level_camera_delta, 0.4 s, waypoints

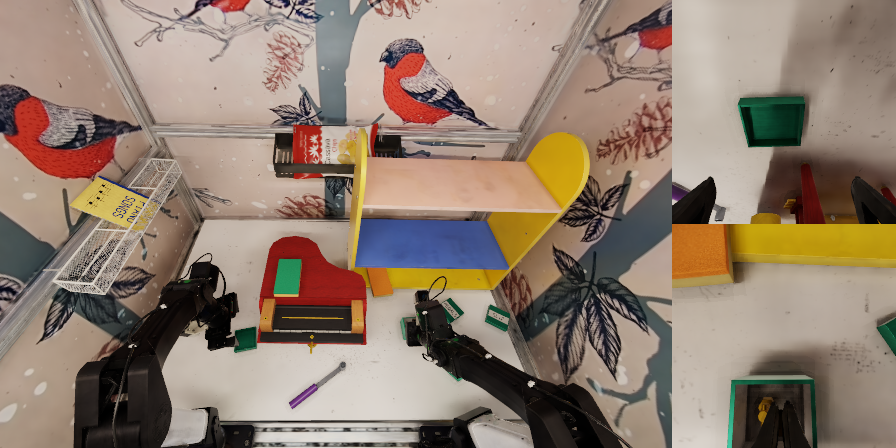R 260 834 332, -2 81 58, 100 0 4, 6. L -272 786 305, 22 97 8, -20 -4 98, 93. Camera 875, 2 75 67, 100 -2 0

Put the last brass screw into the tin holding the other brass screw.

R500500500500500500494 L502502490495499499501
